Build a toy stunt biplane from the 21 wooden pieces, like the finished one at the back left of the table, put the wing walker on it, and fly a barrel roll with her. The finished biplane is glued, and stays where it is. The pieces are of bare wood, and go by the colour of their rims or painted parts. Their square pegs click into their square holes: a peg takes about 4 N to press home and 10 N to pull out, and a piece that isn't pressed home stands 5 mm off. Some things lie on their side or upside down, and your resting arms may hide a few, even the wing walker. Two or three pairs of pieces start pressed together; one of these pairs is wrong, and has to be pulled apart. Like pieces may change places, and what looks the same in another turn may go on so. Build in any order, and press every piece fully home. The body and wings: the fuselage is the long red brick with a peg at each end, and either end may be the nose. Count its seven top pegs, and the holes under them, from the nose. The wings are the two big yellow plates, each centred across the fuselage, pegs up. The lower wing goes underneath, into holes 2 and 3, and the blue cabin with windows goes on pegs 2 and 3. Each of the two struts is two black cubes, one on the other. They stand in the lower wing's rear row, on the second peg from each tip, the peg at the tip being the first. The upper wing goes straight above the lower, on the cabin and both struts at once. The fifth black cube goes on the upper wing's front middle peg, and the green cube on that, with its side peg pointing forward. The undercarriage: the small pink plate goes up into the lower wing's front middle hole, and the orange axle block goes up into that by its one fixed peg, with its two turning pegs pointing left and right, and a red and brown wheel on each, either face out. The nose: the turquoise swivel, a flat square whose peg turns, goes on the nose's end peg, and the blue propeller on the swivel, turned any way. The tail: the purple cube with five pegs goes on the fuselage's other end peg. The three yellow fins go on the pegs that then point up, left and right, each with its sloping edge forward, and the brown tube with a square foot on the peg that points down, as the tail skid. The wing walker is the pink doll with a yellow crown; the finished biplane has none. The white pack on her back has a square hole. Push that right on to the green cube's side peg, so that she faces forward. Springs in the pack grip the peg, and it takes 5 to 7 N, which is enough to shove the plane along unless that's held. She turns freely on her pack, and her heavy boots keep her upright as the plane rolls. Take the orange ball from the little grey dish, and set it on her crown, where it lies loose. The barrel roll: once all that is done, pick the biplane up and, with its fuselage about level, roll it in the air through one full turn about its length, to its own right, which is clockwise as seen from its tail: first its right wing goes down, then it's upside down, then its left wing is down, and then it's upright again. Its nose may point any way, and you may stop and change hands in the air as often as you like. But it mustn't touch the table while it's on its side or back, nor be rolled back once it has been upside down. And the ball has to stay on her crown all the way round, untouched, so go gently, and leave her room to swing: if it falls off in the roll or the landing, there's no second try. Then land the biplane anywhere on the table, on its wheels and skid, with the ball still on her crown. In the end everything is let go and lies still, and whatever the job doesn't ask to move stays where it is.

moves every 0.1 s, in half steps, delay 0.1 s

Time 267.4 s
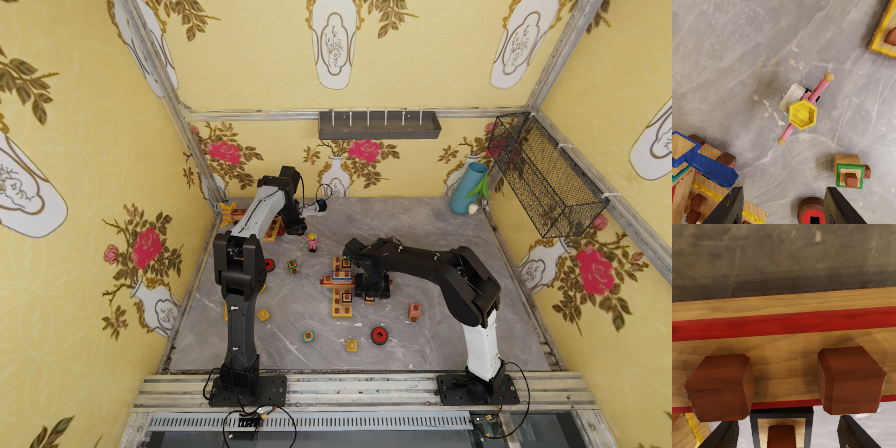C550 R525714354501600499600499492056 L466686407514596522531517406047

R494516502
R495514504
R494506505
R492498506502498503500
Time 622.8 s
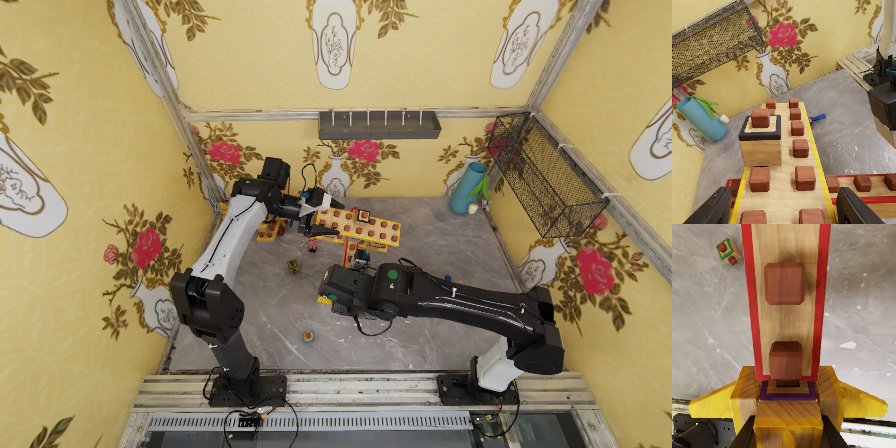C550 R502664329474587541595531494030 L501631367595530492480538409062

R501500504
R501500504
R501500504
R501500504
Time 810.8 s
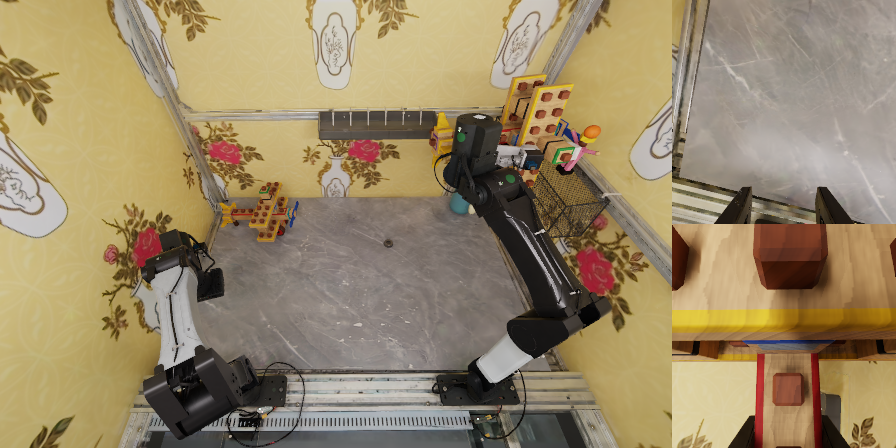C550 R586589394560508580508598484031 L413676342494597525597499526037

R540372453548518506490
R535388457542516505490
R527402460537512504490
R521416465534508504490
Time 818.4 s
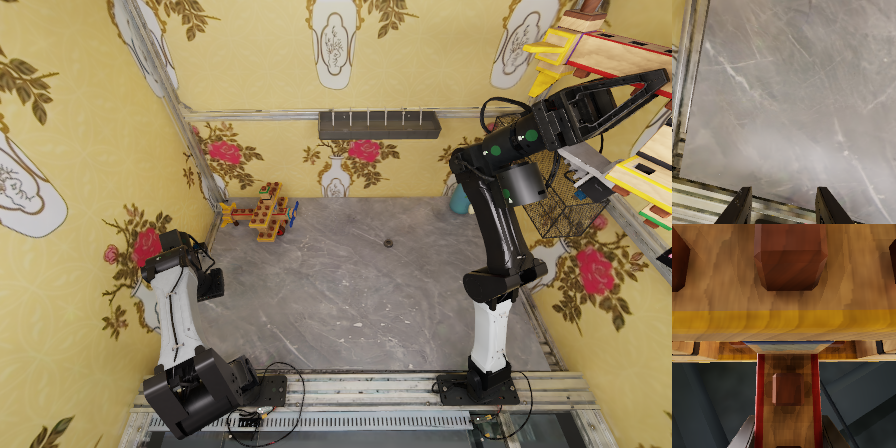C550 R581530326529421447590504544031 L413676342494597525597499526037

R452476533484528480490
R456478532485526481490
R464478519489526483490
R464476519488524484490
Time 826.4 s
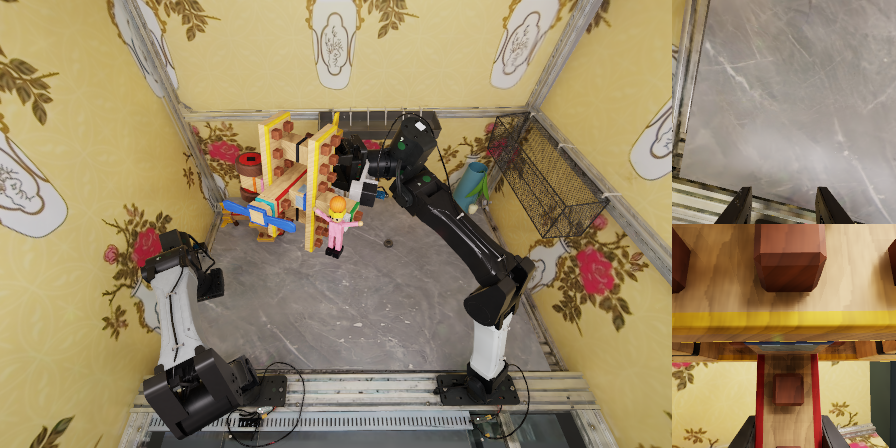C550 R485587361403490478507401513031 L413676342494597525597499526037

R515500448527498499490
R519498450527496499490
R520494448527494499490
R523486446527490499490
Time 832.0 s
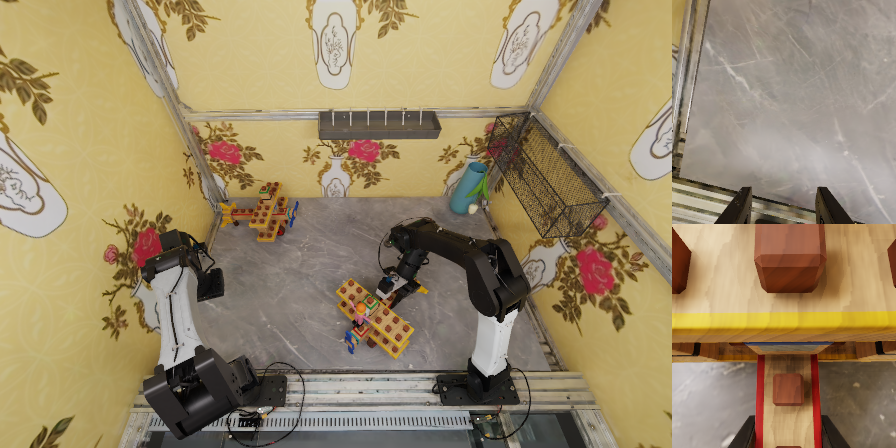C550 R534698343456576452430505572031 L413676342494597525597499526037

R470474498491508520490
R476472489488508517490
R480470485487506516490
R482472484487506513490
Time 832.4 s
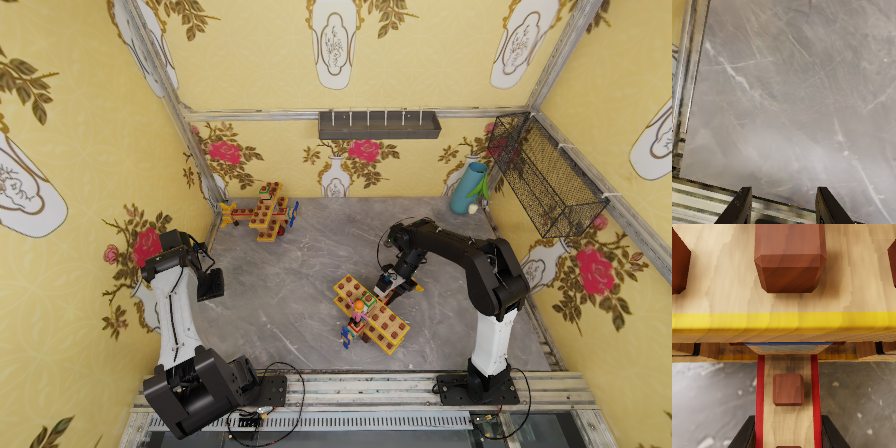C550 R532699345452576455431499573031 L413676342494597525597499526037

R486472483486504511490
R490476485489504509490
R493480485491502507490
R495484491494502505490
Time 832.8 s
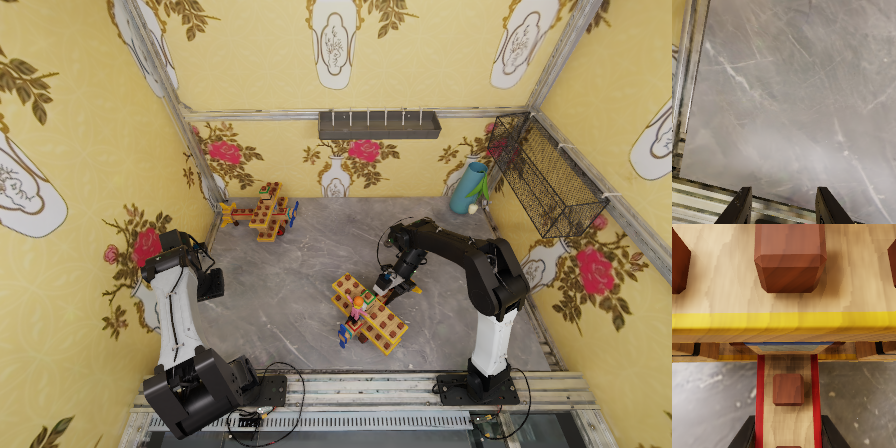C550 R530697344448571453433500574031 L413676342494597525597499526037

R498490494
R500494497
R501496502
R501496502
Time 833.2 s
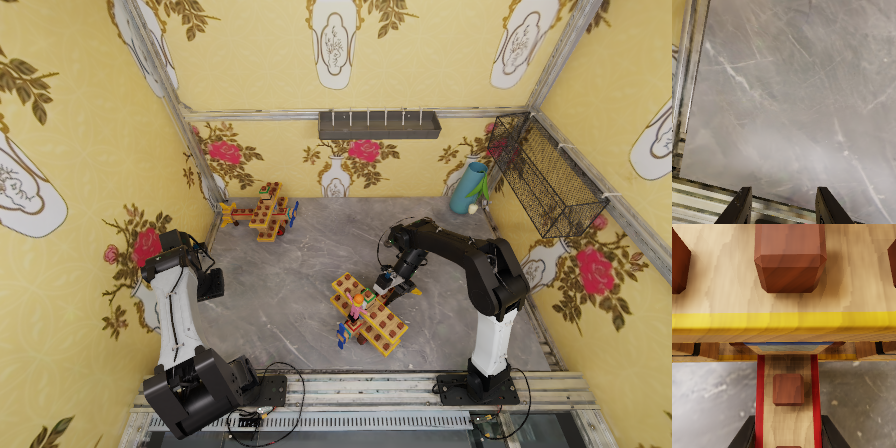C550 R530696343447570451433501574031 L413676342494597525597499526037

R501496502
R501496502
hold
hold
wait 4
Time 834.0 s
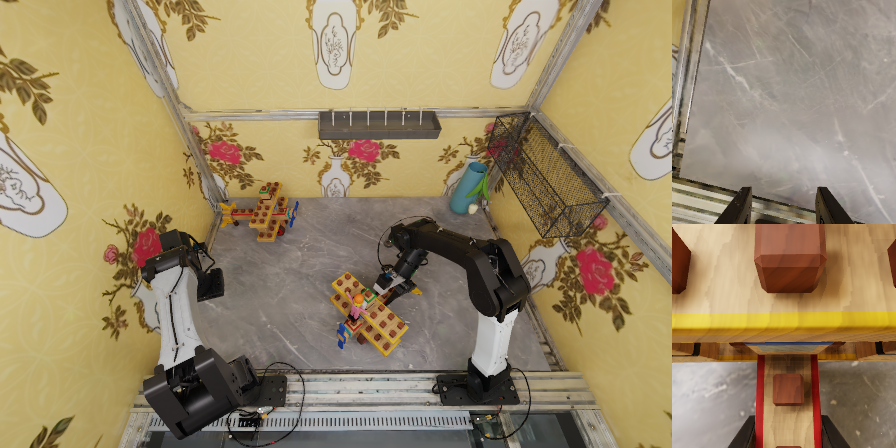C550 R530695343447570452433500574031 L413676342494597525597499526037

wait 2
R500504500
hold
R500508500
R500512500
R500518500
R500524500
R500528500
R498530501
R500530503
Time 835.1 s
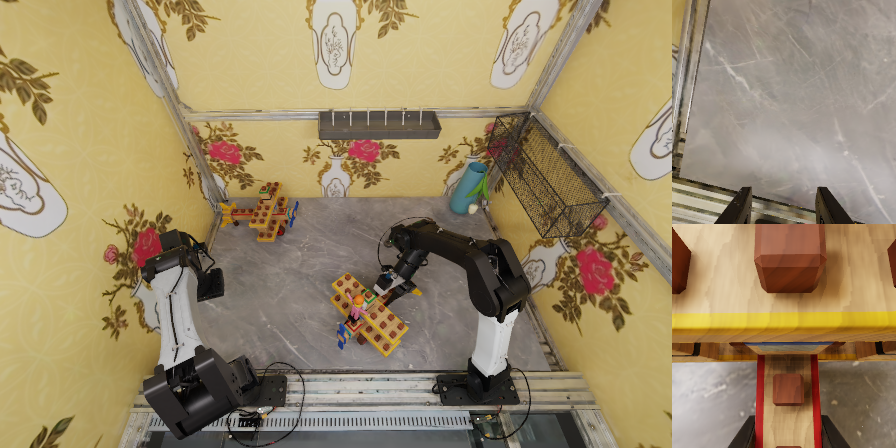C550 R530696343447570452433500574031 L413676342494597525597499526037

R500532503
R498534501
R500534500
R500534500
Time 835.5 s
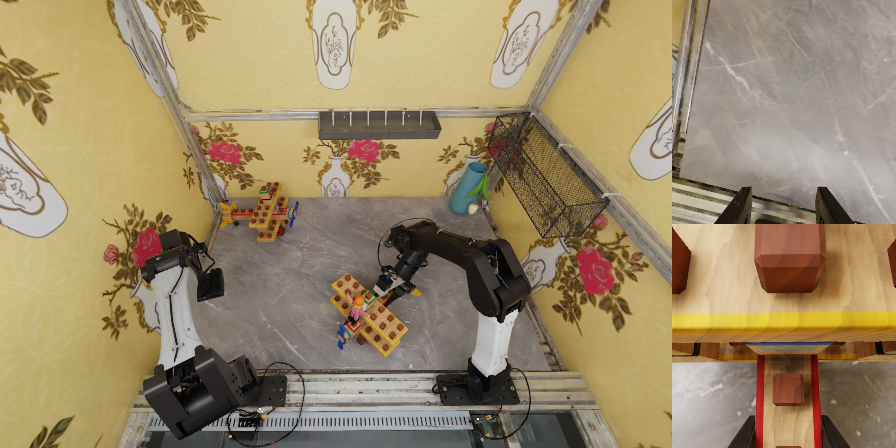C550 R530697343446570453433499574031 L413676342494597525597499526037

R500532500
R500532500
R500532500
R500530500
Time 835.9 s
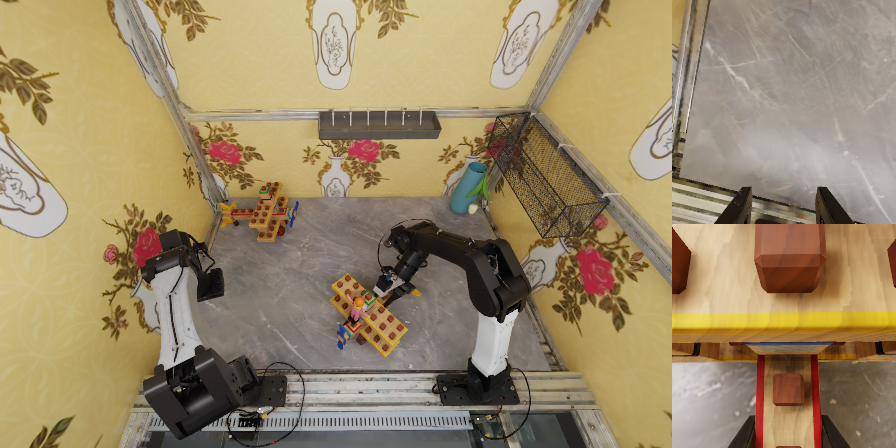C550 R530698343446570453433498574031 L413676342494597525597499526037

R500530500495500497490
R502530499495500497490
R502530499495500497490
R502526499
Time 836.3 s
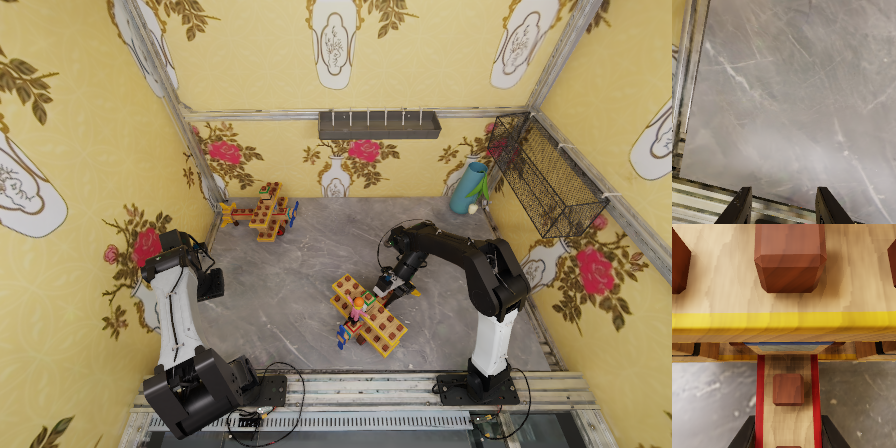C550 R530699343446570453433499574031 L413676342494597525597499526037

R500516500
R500508500
R500504500
R500504500
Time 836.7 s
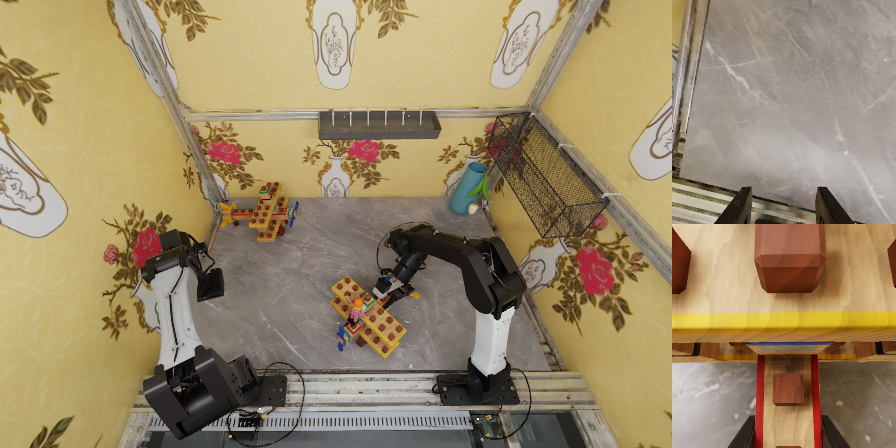C550 R530701343446569452433501575031 L413676342494597525597499526037

R500504500
hold
R501504502
R501504502
R501504502
hold
R501504502
hold
R500504500502500499514
R502504499
R500504500502500499509
R507508502505498493500
R511512504507496492509
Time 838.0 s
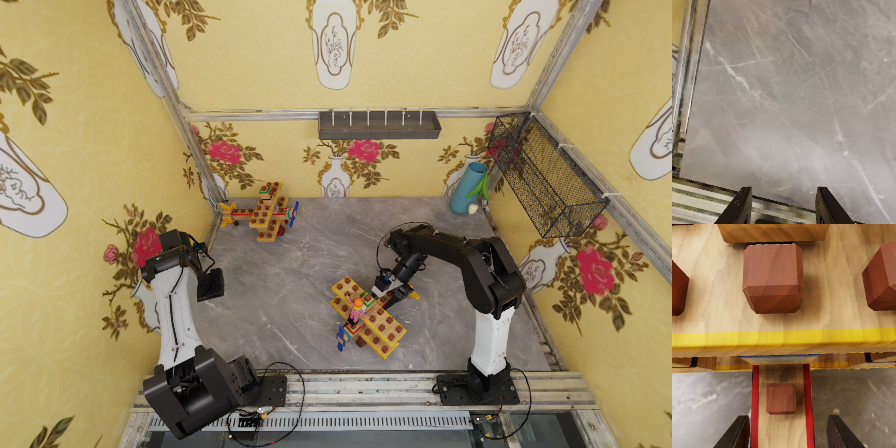C550 R528700343443566451435500576042 L413676342494597525597499526037

R514514504508496491511
R514514504508494491507
R514514504508494491500
R514514504508494491500
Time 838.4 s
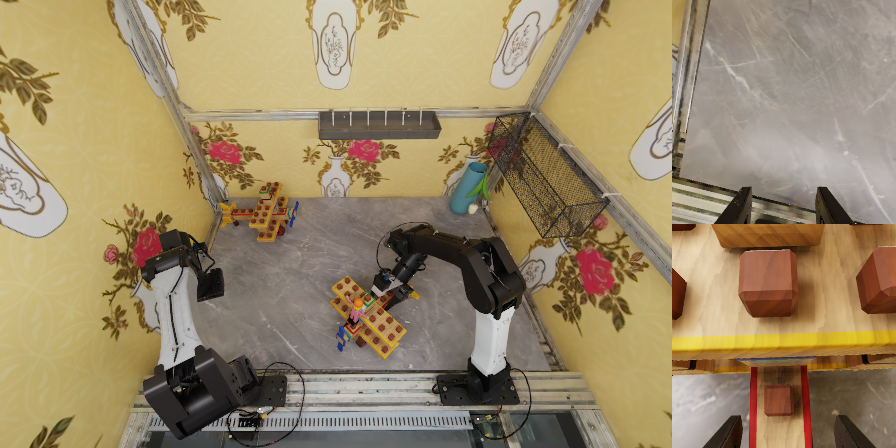C550 R529700343443566451435500576052 L413676342494597525597499526037

R512512503507496492500
R507508502505496493500
R506504501
R504498505
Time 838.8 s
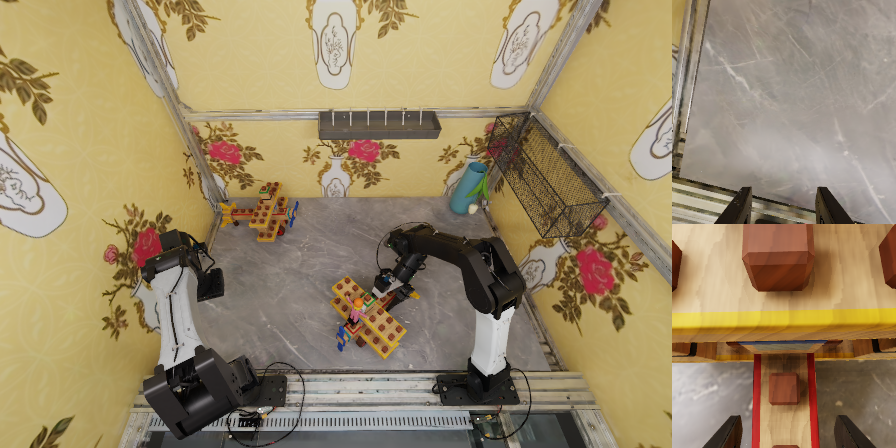C550 R530701343447570452434501575052 L413676342494597525597499526037

R503492508501500502500
R506484511
R509478511
R515470516
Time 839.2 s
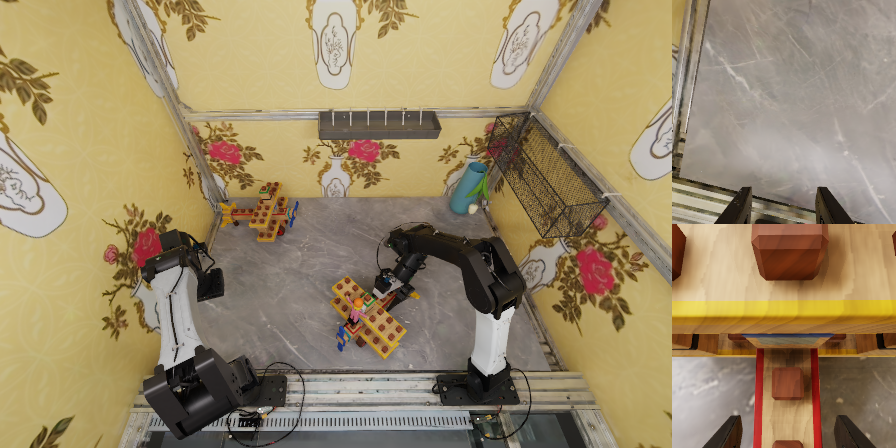C550 R530701344447570453433500574052 L413676342494597525597499526037

R519466518
R525460519489500493500
R528458516479500486500
R534458514481506489500
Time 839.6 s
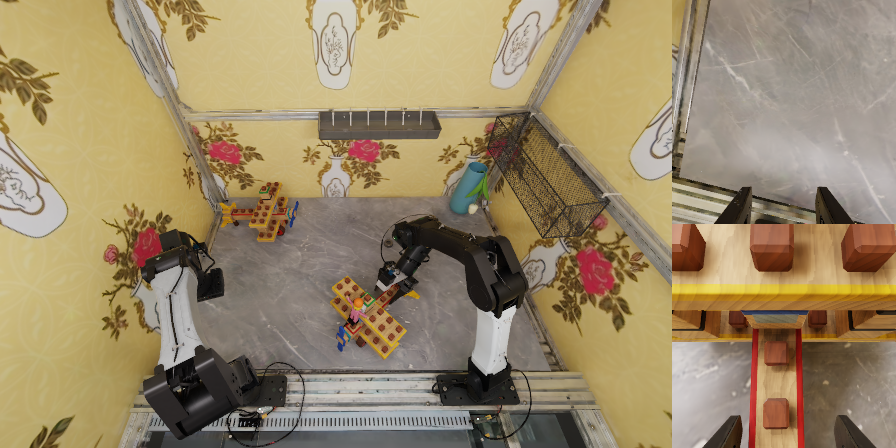C550 R533696348447571454433498575052 L413676342494597525597499526037

R539458507486510496500
R528452490493510498500
R508442481499506498500
R493432475507502499500
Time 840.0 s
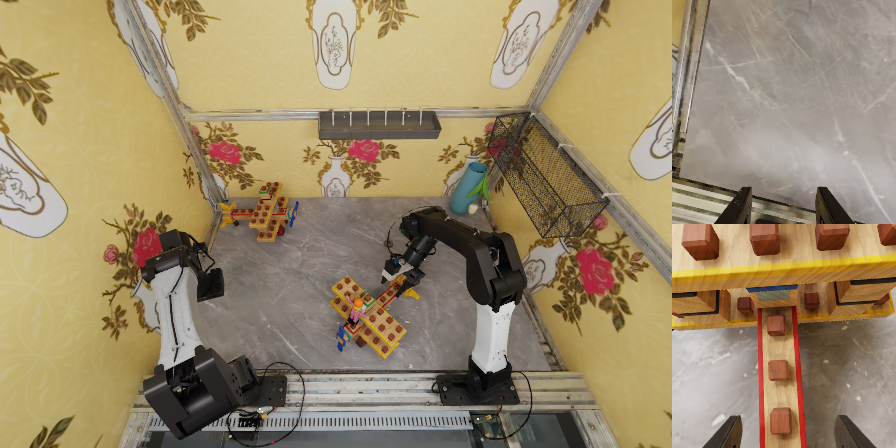C550 R538692351447571454437503578052 L413676342494597525597499526037

R489428470507502499500
R491448476
R496468482
R499484488495504497500
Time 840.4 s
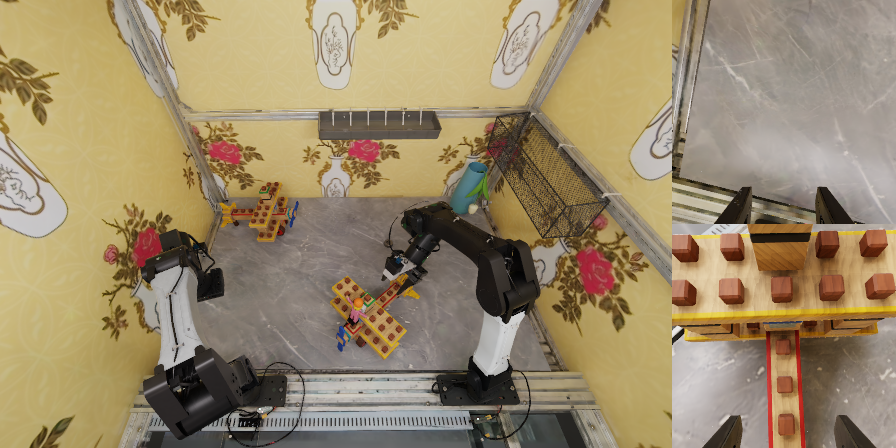C550 R537685349447573457436498577052 L413676342494597525597499526037

R498488491495502497500
R498486491
R498486491
R498488494
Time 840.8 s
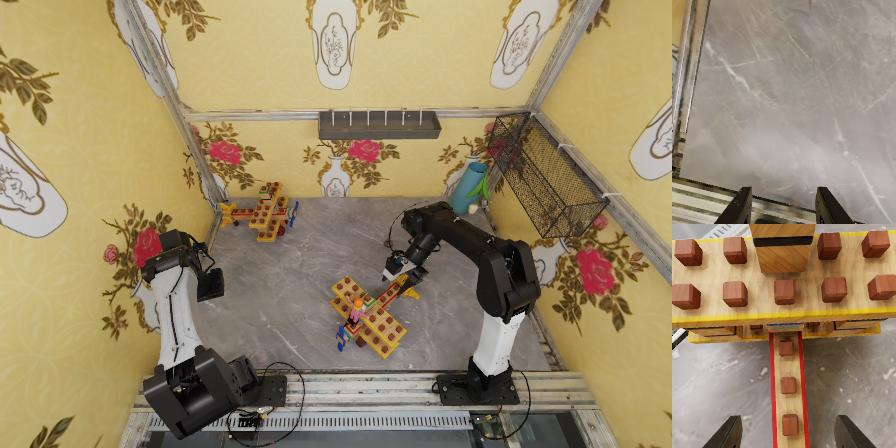C550 R537684348447573457437500577052 L413676342494597525597499526037

R498490497
R497492500
R497494500
R498496501
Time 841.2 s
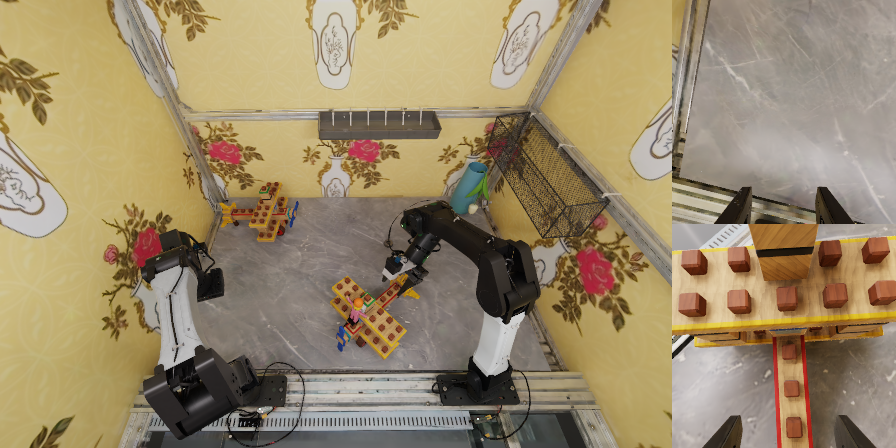C550 R537683348448573456437502578052 L413676342494597525597499526037

hold
hold
hold
hold
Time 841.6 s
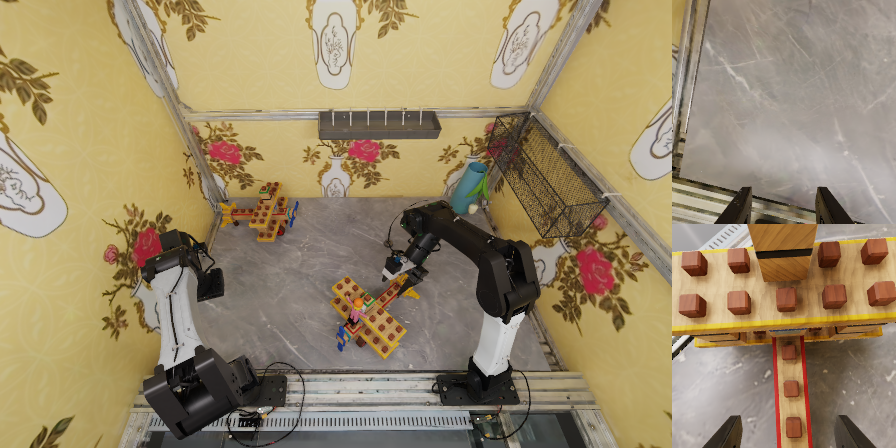C550 R537683348448573456437502578052 L413676342494597525597499526037

hold
hold
hold
hold
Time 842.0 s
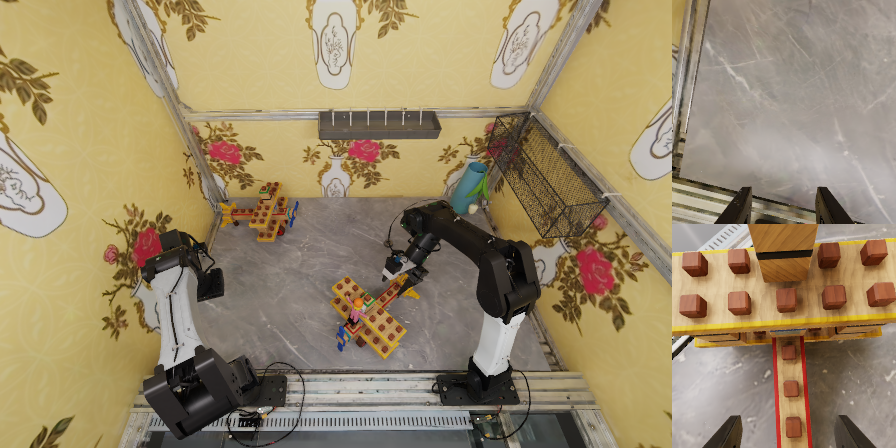C550 R537683348448573456437502578052 L413676342494597525597499526037

hold
hold
hold
hold
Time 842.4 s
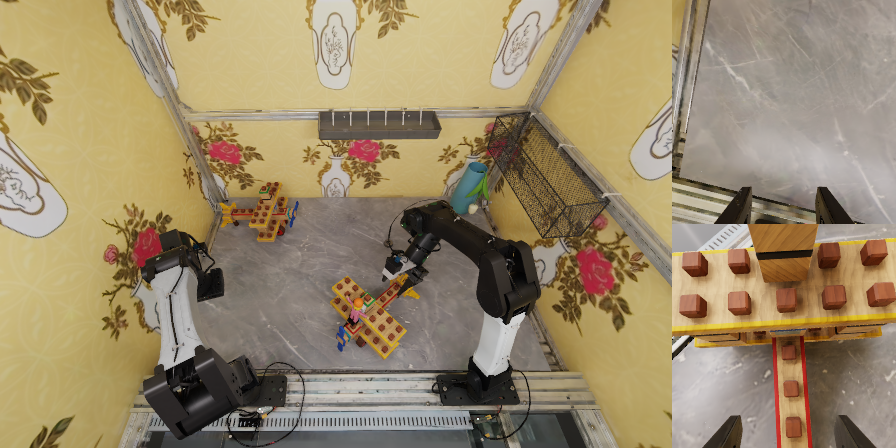C550 R537683348448573456437502578052 L413676342494597525597499526037

done
